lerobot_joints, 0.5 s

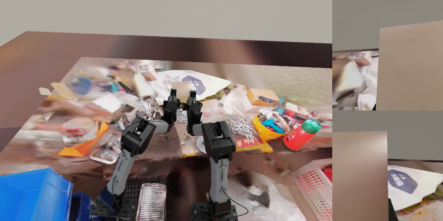R joints 14 124 69 58 11 -3, 587 -121 178, 100 4 5, 4 -100 3, 4. L joints -30 134 87 51 -32 5, 593 -5 180, 100 4 6, 4 -100 -5, 5. Camera -116 -3 831, 66 3 -75, 6 -100 2
{"right_j1.pos": 13.5, "right_j2.pos": 124.4, "right_j3.pos": 69.3, "right_j4.pos": 57.9, "right_j5.pos": 11.2, "right_j6.pos": -2.5, "right_grip.pos": 4, "left_j1.pos": -29.8, "left_j2.pos": 134.2, "left_j3.pos": 87.3, "left_j4.pos": 51.1, "left_j5.pos": -31.6, "left_j6.pos": 5.0, "left_grip.pos": 6}

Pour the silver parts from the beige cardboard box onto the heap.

{"right_j1.pos": 14.6, "right_j2.pos": 110.3, "right_j3.pos": 72.4, "right_j4.pos": 23.9, "right_j5.pos": 15.2, "right_j6.pos": 3.1, "right_grip.pos": 0, "left_j1.pos": -31.0, "left_j2.pos": 122.7, "left_j3.pos": 89.0, "left_j4.pos": 22.8, "left_j5.pos": -29.9, "left_j6.pos": -4.2, "left_grip.pos": 4}
